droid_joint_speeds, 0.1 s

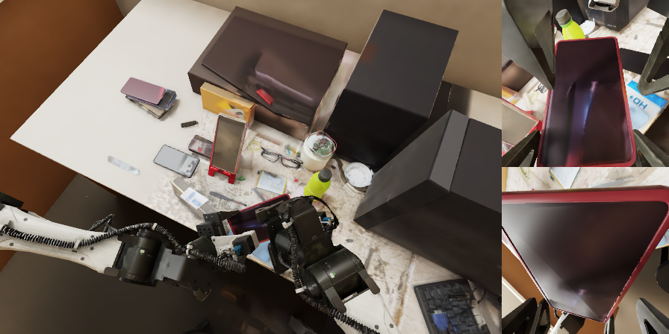R joints 50 78 64 -43 -12 94, 194 -21 183, 17 54 -82, -60 -61 -52, 94. L joints -77 65 40 -18 -38 -3, 169 34 177, 73 -42 -53, -66 -65 -38, 86. Camera 84 -32 794, 36 17 -92, 42 -91 0

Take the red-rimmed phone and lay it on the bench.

[0.02, 0.10, 0.06, 0.05, 0.03, 0.01, 0.00, -0.01, 0.00, 0.01, -0.02, -0.01, -0.01, 0.52]
